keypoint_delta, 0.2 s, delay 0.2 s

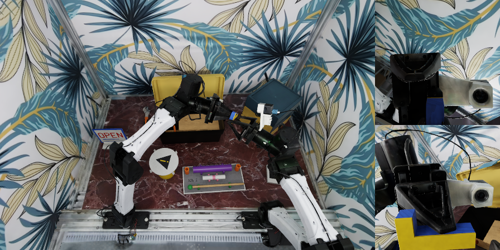R 158 598 422, -77 -7 63, 48 57 67, 78. L 149 586 437, 95 16 -27, 27 -84 47, 12. Camera 974, -2 83 56, 100 2 0

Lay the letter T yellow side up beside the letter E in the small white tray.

R501487501499493496504492506 L499498500498505497502495503
